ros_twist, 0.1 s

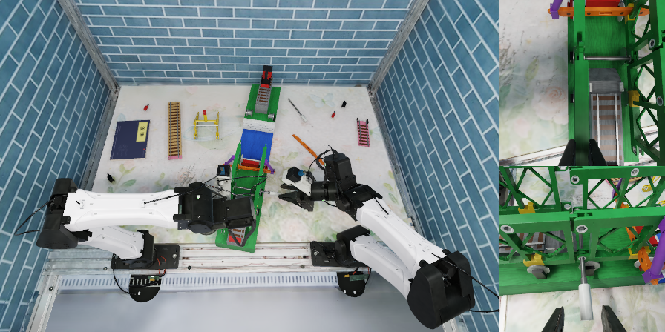R 168 -116 130, 21 83 -52, 97 -25 -1, 32. L 103 62 180, 51 -13 -85, -19 -98 4, 11. Camera -171 13 890, 49 -3 -87, -1 -100 2

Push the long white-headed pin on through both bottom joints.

right_twist: {linear: {x: 0.000, y: 0.000, z: 0.000}, angular: {x: 0.00, y: 0.00, z: 0.00}}
right_gripper: {position: 0.032}
left_twist: {linear: {x: -0.005, y: -0.001, z: 0.000}, angular: {x: -0.05, y: -0.04, z: -0.04}}
left_gripper: {position: 0.000}
